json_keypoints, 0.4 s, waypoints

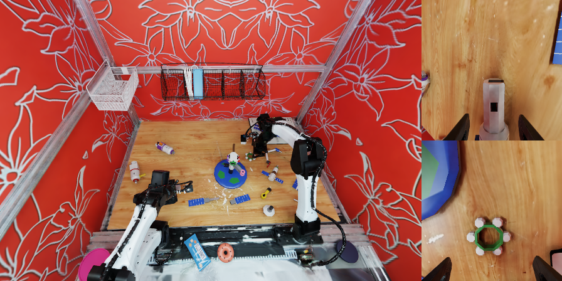R 435 -178 63, 5 26 -96, 99 -17 1, 89. L 203 261 74, 53 -15 -84, -85 -16 -51, 53. Camera -148 96 863, 64 -2 -77, -3 -100 1
{"right": {"points": [428.6, -208.8, 179.1, 381.3, -168.6, 62.9, 488.6, -186.7, 63.9]}, "left": {"points": [139.3, 279.0, 174.9, 171.4, 255.7, 55.9, 233.6, 267.3, 93.0]}}

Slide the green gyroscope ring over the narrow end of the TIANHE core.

{"right": {"points": [428.8, -200.2, 144.7, 379.1, -159.9, 29.4, 487.0, -177.9, 28.5]}, "left": {"points": [139.7, 279.2, 176.2, 171.8, 255.2, 57.2, 234.5, 267.4, 94.8]}}
